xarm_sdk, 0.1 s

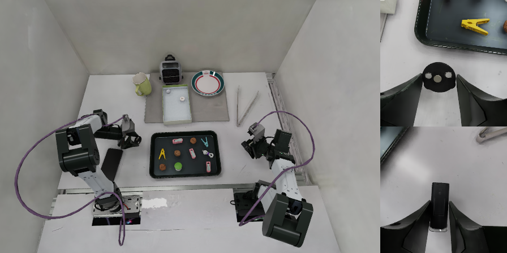R 234 -293 81, 67 44 -60, 57 -82 4, 25. L 289 238 74, 12 -85 -51, -99 -13 0, 46. Camera -160 4 969, 50 -2 -87, -3 -100 1
right.set_servo_cartesian([233.8, -292.9, 80.7, 176.4, -52.9, 38.0])
right.set_gripper_position(245)
left.set_servo_cartesian([288.8, 238.4, 74.3, -179.6, -59.5, -82.7])
left.set_gripper_position(451)

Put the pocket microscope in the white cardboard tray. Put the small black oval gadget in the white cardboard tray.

right.set_servo_cartesian([250.9, -261.0, 89.5, 180.5, -51.2, 28.9])
right.set_gripper_position(0)
left.set_servo_cartesian([315.8, 217.5, 95.3, -182.3, -60.2, -77.5])
left.set_gripper_position(284)
